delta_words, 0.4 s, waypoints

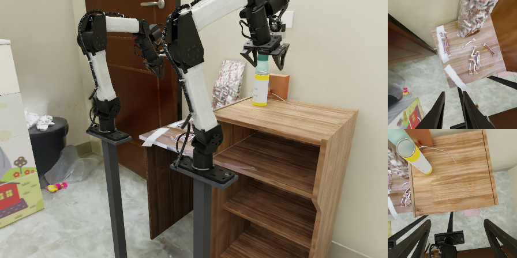R 240 129 956, 36 87 34, 68 0 -73, 94. L -158 237 1371, 36 91 22, 54 -1 -84, 31. Camera 523, 0 35 94, 100 0 0

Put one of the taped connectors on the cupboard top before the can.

R left 3 near 76 cw 17 tipleft 1 L right 113 down 111 away 12 tipaway 2 cw 31 tipright 6 close 1
